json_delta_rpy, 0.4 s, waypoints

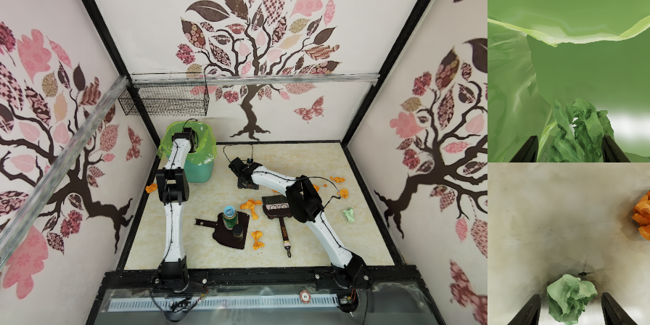R 437 32 24, 43 -5 -90, -12 -99 0, 56. L 522 347 62, 11 19 -98, -8 -98 -20, 55. Camera -125 56 888, 63 0 -77, -2 -100 -1

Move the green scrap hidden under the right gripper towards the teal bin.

{"right": {"position": {"x": -14.0, "y": -6.8, "z": 45.9}, "rotation": {"roll": -1.3, "pitch": 1.2, "yaw": -0.1}, "grip": 0.61}, "left": {"position": {"x": 17.3, "y": -12.9, "z": 56.9}, "rotation": {"roll": -5.1, "pitch": -10.4, "yaw": -0.5}, "grip": 0.61}}
